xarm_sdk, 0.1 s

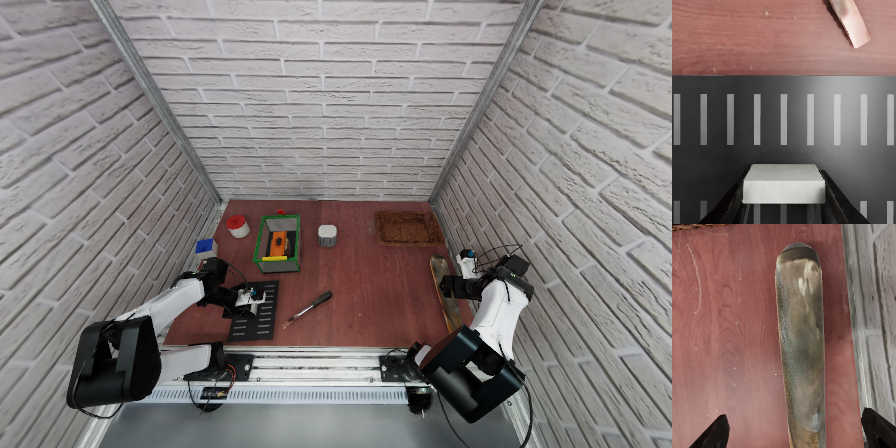R 218 -469 142, 42 -2 -91, -6 -100 0, 94. L 181 243 27, 2 -48 -88, -100 -7 1, 50. Camera -52 -55 810, 62 -1 -78, 0 -100 1
right.set_servo_cartesian([217.6, -468.6, 142.0, -179.9, -24.6, -3.4])
right.set_gripper_position(848)
left.set_servo_cartesian([180.5, 243.2, 26.8, 179.1, -28.6, -85.4])
left.set_gripper_position(448)

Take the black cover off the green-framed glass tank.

right.set_gripper_position(846)
left.set_servo_cartesian([180.3, 243.1, 27.1, 179.0, -28.7, -85.4])
left.set_gripper_position(80)
